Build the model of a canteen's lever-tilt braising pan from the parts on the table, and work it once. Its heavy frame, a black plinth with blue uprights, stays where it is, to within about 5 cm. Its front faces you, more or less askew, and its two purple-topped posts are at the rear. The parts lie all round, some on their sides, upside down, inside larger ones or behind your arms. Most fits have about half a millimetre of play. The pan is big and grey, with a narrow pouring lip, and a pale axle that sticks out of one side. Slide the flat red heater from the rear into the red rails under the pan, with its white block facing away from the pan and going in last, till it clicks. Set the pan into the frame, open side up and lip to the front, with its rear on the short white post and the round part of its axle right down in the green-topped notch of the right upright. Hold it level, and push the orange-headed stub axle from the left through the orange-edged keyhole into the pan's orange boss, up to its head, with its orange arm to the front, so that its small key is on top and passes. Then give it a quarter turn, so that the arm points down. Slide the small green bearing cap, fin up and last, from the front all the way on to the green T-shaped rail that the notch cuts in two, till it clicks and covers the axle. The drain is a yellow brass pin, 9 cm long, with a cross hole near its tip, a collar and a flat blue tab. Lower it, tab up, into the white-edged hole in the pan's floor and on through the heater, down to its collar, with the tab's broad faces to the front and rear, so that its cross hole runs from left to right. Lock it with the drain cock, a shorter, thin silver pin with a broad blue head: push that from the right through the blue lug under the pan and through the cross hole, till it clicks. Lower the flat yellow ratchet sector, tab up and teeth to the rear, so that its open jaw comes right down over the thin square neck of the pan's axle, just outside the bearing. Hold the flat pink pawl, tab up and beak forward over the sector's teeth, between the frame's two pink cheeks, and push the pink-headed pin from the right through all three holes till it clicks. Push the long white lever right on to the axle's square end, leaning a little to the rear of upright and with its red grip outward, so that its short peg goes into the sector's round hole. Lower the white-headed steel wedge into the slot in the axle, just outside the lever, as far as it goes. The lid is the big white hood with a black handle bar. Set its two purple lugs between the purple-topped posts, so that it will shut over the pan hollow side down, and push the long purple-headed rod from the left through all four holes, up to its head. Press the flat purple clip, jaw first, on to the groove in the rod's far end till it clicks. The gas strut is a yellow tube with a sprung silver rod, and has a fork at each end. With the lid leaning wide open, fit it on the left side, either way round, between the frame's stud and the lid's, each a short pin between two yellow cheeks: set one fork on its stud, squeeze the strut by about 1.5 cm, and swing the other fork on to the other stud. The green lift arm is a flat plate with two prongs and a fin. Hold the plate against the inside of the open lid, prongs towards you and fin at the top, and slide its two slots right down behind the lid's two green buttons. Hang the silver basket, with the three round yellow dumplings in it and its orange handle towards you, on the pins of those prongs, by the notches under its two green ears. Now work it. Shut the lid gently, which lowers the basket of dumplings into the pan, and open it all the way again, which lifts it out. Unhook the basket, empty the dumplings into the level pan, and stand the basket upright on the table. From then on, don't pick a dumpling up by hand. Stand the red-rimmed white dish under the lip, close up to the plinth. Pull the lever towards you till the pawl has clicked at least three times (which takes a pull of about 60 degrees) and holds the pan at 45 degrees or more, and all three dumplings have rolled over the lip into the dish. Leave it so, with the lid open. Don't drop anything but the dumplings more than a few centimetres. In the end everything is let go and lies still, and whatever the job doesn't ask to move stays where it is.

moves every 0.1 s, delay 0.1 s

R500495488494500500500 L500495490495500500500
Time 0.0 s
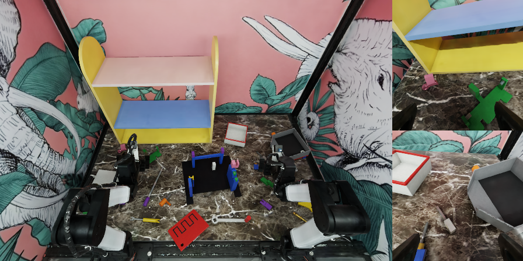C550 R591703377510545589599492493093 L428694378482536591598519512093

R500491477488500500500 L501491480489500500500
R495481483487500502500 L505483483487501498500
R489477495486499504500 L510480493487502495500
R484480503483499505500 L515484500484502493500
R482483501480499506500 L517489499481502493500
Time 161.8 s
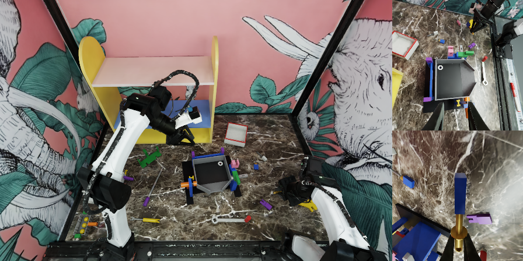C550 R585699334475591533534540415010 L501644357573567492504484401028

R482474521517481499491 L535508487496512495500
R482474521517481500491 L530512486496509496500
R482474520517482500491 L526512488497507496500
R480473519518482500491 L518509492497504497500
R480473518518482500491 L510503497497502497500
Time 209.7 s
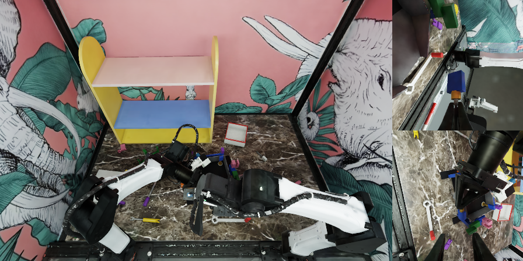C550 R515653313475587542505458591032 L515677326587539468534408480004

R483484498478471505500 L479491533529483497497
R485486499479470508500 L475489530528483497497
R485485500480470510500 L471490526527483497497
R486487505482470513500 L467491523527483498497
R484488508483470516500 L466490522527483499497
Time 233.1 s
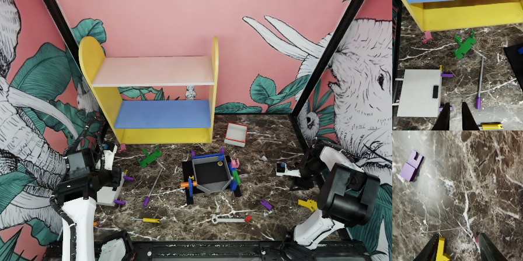C550 R605704342475597495523511597047 L427666340506577564600500490014

R534497474500507481500
R530497475500506483500
R527497481500505486500
R522501485500504488500
R517504488499503490500
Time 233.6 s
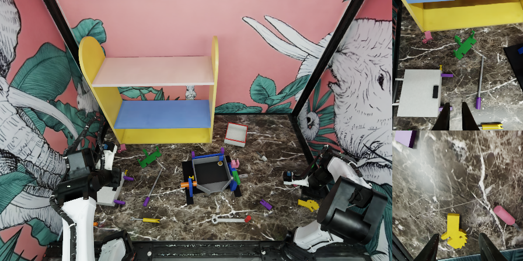C550 R614704332491599496532506595047 L427666340506577564600500490014

R514506490499502492500
R514504493500502493500
R514503494501503493500
R513503494501502493500
R512503493500502493500
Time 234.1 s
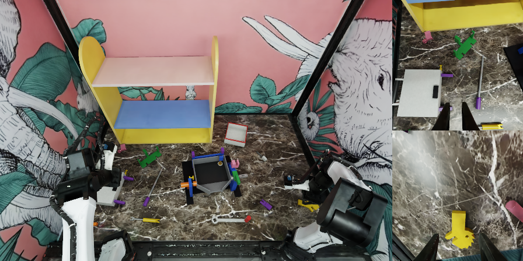C550 R616708329494600495534507594047 L427666340506577564600500490014

R512502494500502493500
R512499496501502494500
R511497498501501494500
R510496499501501494500
R509496499501501495500
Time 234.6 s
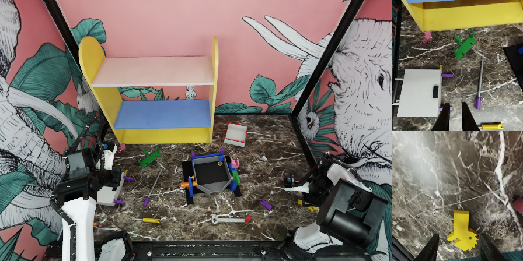C550 R616710328496600495535506593047 L427666340506577564600500490014

R509496498500501495500
R507497498500501496500
R505498498
R503499499
hold
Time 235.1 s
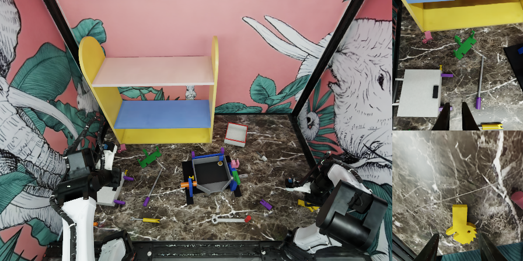C550 R618709327500600495536505593047 L427666340506577564600500490014

hold
hold
hold
R499508501502500500500
R498514501503500500500
R498518501504500500500
